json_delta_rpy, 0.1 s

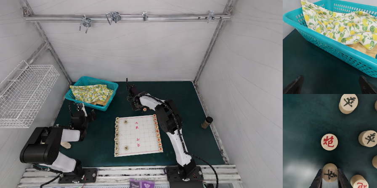R 449 -34 23, 35 9 -93, 26 -96 0, 25. L 376 330 79, 88 21 -42, 24 -97 1, 93. Camera -127 -52 872, 64 -1 -77, -2 -100 0

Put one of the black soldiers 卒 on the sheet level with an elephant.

{"right": {"position": {"x": 1.6, "y": 0.5, "z": 7.3}, "rotation": {"roll": 0.4, "pitch": -0.5, "yaw": 0.0}, "grip": 0.22}}
